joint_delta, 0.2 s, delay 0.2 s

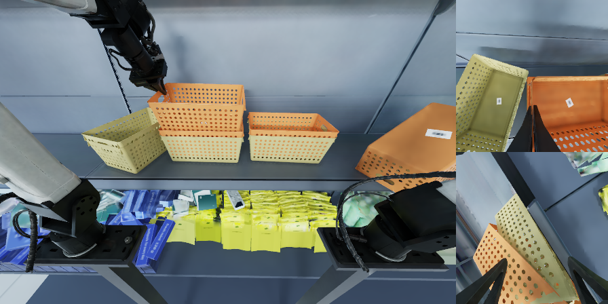R joints -100 127 23 73 -78 92, 115 -607 23, 93 -34 -10, 10 51 -85, 92. L joints -11 85 84 -52 1 -11, 381 233 237, 57 -13 -81, -4 -99 13, 2. Camera -156 2 351, 83 2 -56, 1 -100 -1

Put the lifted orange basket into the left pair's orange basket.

R585572562621546637501 L512577471550531501498
